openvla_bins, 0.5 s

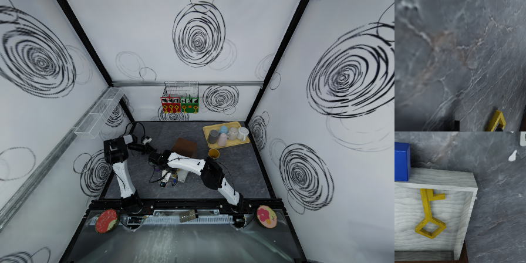R -178 256 816, -6 45 89, -97 -25 7, 30. L -360 163 1007, 80 30 52, 59 -52 -61, 2. Camera 892, 1 -64 -77

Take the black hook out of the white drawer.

128 128 128 128 128 128 80 128 129 129 127 128 128 0
